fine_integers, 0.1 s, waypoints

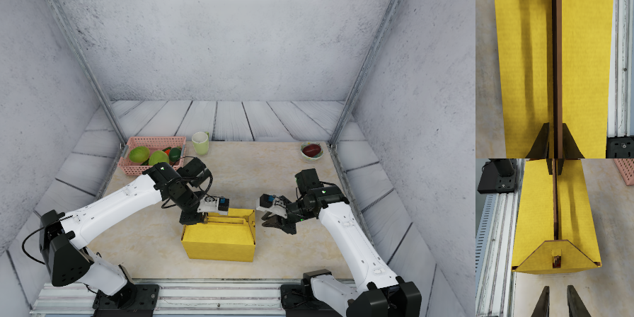R 175 -148 210, 5 74 -67, 100 -7 0, 18. L 187 48 201, -3 -34 -94, -100 5 1, 12. Camera -145 -56 875, 66 0 -75, 0 -100 1
17549,-14803,21029,-18008,-16680,-7934,1792,18696,4775,20069,19736,-20810,3336,1167

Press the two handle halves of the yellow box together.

17537,-14807,20990,-18076,-16624,-7987,1815,18566,4834,19652,19676,-20840,3361,1152
